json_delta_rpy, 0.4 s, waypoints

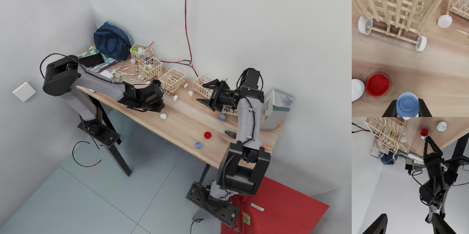R 289 -78 265, 2 90 -43, -93 -13 -33, 59. L 263 119 59, 60 -14 -79, 14 -95 28, 27. Camera -186 -247 907, 44 27 -86, 53 -85 0

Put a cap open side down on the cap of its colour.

{"right": {"position": {"x": 0.1, "y": 0.0, "z": -0.1}, "grip": 0.66}, "left": {"position": {"x": 10.0, "y": -108.3, "z": 58.4}, "rotation": {"roll": -34.4, "pitch": -9.4, "yaw": 4.9}, "grip": 0.18}}
